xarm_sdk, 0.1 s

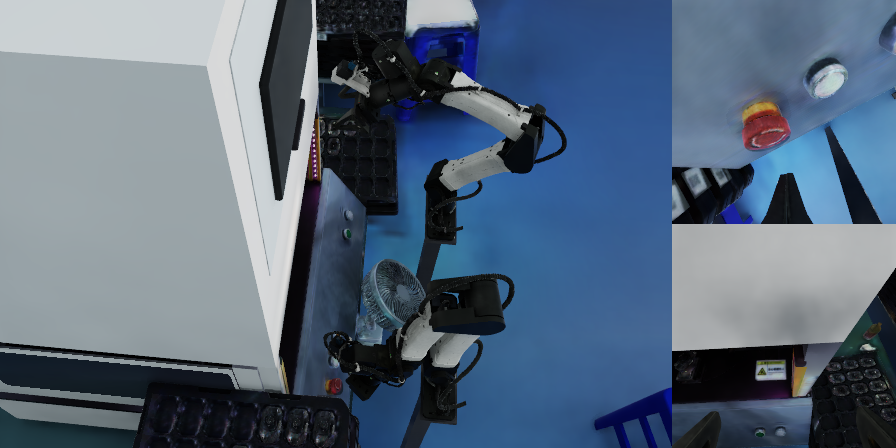R 272 -277 314, 83 0 -56, -2 -100 -3, 94. L 193 244 -53, 41 -1 -91, -50 -84 -21, 0. Camera 186 736 1431, 5 -53 -85, -100 -10 0
right.set_servo_cartesian([272.3, -277.2, 314.4, -177.1, -55.8, -3.5])
right.set_gripper_position(850)
left.set_servo_cartesian([192.8, 243.8, -53.4, -166.9, -20.6, -35.5])
left.set_gripper_position(0)

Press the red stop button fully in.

left.set_servo_cartesian([204.4, 246.0, -49.0, -163.1, -22.3, -38.0])
